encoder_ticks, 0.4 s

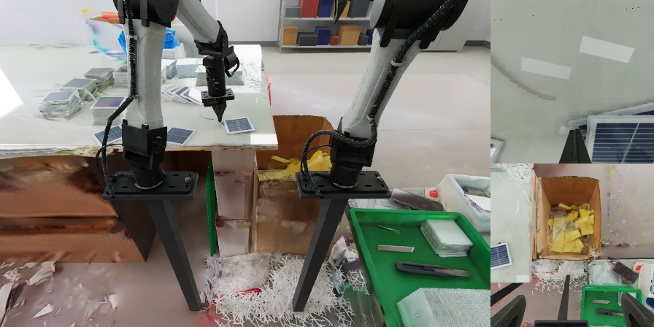R joints -12 77 100 -85 -6 -12, 272 -272 1104, 47 -1 -88, 1 -100 1, 92. L joints -24 112 72 -51 1 -37, 311 90 802, -2 -1 -100, 23 -97 1, 0. Camera -413 4 1205, 77 0 -64, 0 -100 0
1912,2921,3185,1077,1985,1913,92,1779,3319,2864,1470,2060,1629,0

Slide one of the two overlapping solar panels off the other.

1912,2921,3185,1077,1985,1913,93,1774,3308,2869,1457,2060,1633,0
